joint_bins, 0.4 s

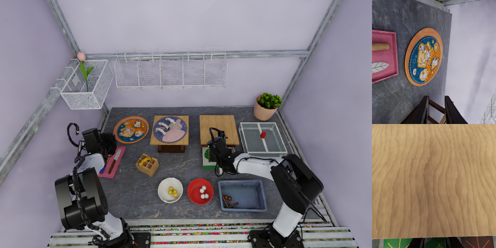R joints 37 101 55 -5 28 30, 387 -112 71, 72 -4 -70, -5 -100 0, 24. L joints 21 92 51 6 18 -79, 433 415 141, 84 0 -55, 55 1 84, 22. Camera -113 52 887, 64 0 -77, -2 -100 -1

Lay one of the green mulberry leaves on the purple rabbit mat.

128 130 126 132 128 128 66 128 128 128 128 128 128 62
